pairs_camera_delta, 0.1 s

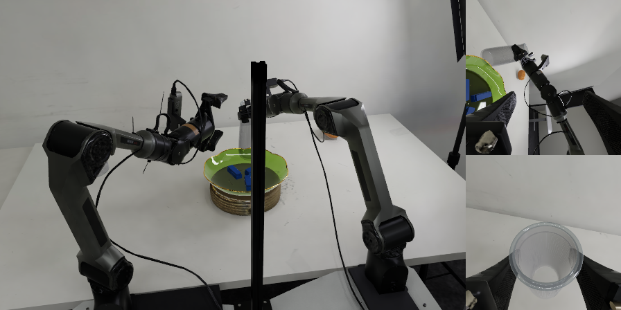R 59 -137 1417, -36 5 93, 90 -23 36, 71. L -35 -103 1116, 50 -42 76, 14 -83 -54, 99. Camera 747, -2 -87 -50

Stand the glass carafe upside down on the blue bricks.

R: position x=+0 y=-20 z=-12 rotation rx=+0.2 ry=+0.0 rz=+0.1 grip=-16 | L: position x=+0 y=+0 z=+0 grip=+1
